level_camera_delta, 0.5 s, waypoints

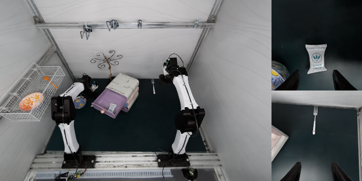R 211 613 589, -5 84 54, 100 0 8, 57. L -359 816 579, 6 98 19, 97 -2 -24, 55. Camera 892, 0 77 63, 100 0 0

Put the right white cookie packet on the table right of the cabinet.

R500504500498500500499 L502419482503500500502
